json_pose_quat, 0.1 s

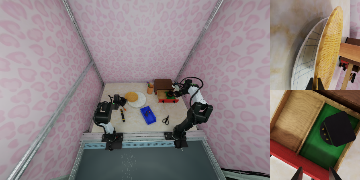R 375 -365 182, 37 25 -90, 44 -90 -6, 36. L 390 182 64, 61 -56 -57, 43 -37 82, 6. Camera -134 87 887, 64 -1 -77, -2 -100 -1
{"right": {"position": [0.375, -0.365, 0.182], "rotation": [0.081, -0.950, -0.213, -0.214], "gripper": 0.036}, "left": {"position": [0.390, 0.182, 0.064], "rotation": [0.428, 0.808, 0.361, 0.184], "gripper": 0.006}}

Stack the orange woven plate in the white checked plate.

{"right": {"position": [0.349, -0.360, 0.189], "rotation": [0.047, -0.968, -0.120, -0.217]}, "left": {"position": [0.396, 0.139, 0.077], "rotation": [0.477, 0.800, 0.305, 0.201], "gripper": 0.000}}
